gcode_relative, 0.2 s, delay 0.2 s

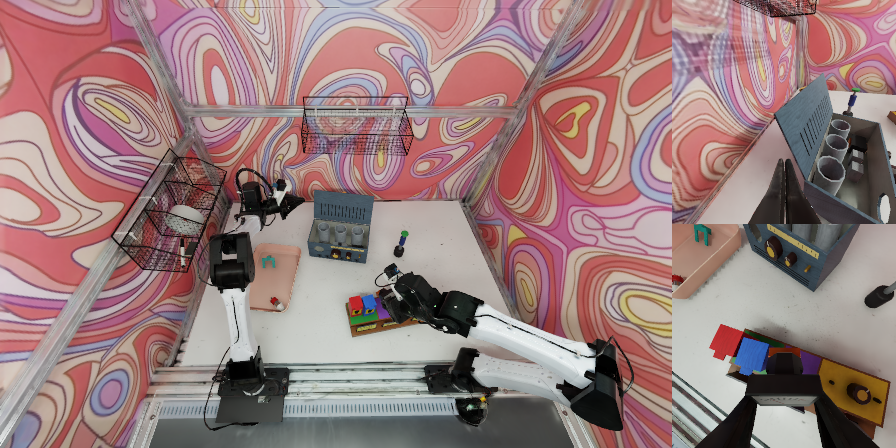R 189 -104 148, 50 35 -79, 51 -86 -5, 52. L 568 190 193, 39 -91 -11, -92 -38 -6, 0. Camera -121 64 886, 64 -1 -77, -1 -100 0

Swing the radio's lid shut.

T1 G91 G1 X-5.5 Y-1.1 Z-28.4 A0.8 B-3.5 C-4.8 S35.8
T2 G91 G1 X8.5 Y-4.3 Z-0.5 A0.1 B-0.2 C0.0 S0.0
